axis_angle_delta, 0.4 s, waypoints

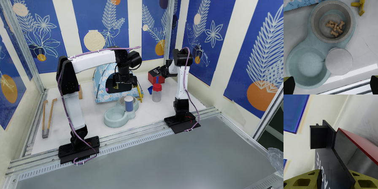R 510 -421 116, 93 -9 -35, -35 -43 -83, 24. L 157 3 230, 41 -12 -90, -28 -96 0, 82. Camera -586 180 670, 78 -30 -55, -35 -94 0

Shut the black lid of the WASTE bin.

right position: -2.7 -0.2 -1.1; rotation: 0.97 -0.22 -0.07 0.9; gripper: 2.3
left position: 0.0 0.0 0.0; gripper: 8.3
